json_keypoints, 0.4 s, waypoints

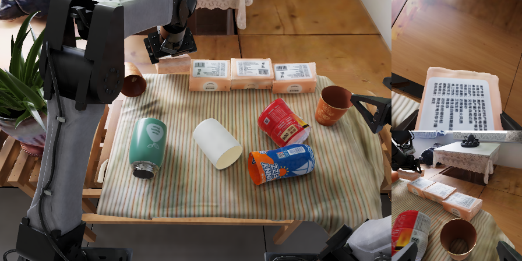R 311 -342 163, 83 50 -26, 52 -86 -1, 92. L 551 94 59, 50 18 -85, 39 -92 4, 80. Camera -82 -7 562, 59 3 -81, 3 -100 -2
{"right": {"points": [212.0, -402.8, 194.1, 282.2, -294.7, 163.9, 339.9, -390.2, 162.5]}, "left": {"points": [490.8, 72.9, 160.8, 570.4, 48.6, 61.0, 531.3, 140.4, 57.4]}}

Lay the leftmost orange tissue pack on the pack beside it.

{"right": {"points": [211.9, -402.6, 194.2, 282.0, -294.5, 164.0, 339.8, -389.9, 162.6]}, "left": {"points": [473.5, 34.8, 225.0, 554.8, 11.2, 127.4, 521.0, 100.9, 124.7]}}
